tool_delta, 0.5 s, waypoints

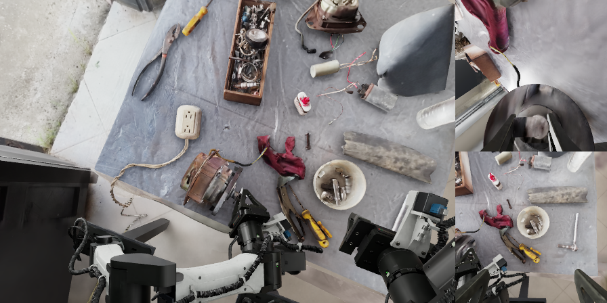R 269 548 -64, 16 88 45, 94 1 -35, 94. L 44 793 -17, -12 62 77, -37 69 -62, 34. Camera 870, 0 99 13, 100 0 0

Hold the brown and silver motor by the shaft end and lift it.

L463475489486528477466
